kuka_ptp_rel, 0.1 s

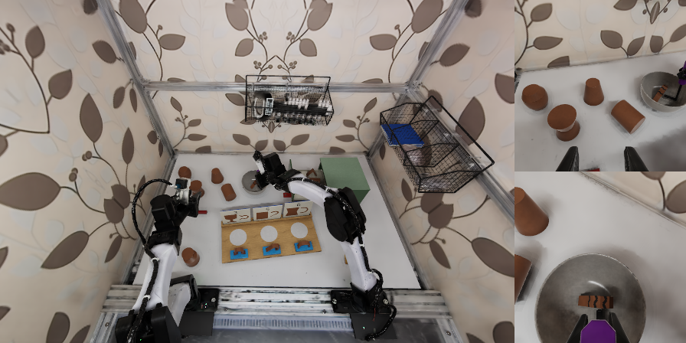R joints 36 129 103 -15 1 -1, 494 59 114, 60 44 -67, 59 -81 1, 17. L joints 14 52 29 1 25 9, 325 309 212, 92 -21 -34, -22 -98 0, 35. Camera -124 55 898, 63 1 -77, 1 -100 -1

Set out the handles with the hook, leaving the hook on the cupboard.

R: PTP_REL {A1 0.12, A2 -0.92, A3 3.93, A4 -5.34, A5 0.44, A6 -0.21}
R: GRIP(0.0)
L: GRIP(35.6)
